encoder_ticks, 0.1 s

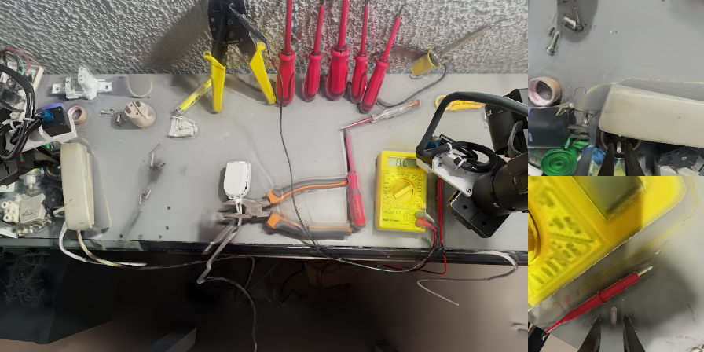R joints 9 120 84 -56 0 -41, 375 -249 14, -2 0 -100, 77 -64 -2, 18. L joints 21 123 96 -63 15 86, 400 416 46, 9 -23 -97, -91 -42 2, 8. Camera 276 23 609, 21 7 -98, 8 -100 -5
2152,3415,3007,1414,2052,1580,18,2285,3453,3141,1331,2218,3028,8

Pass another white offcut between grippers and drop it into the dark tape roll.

2152,3418,3004,1419,2051,1579,19,2285,3448,3131,1336,2218,3027,18
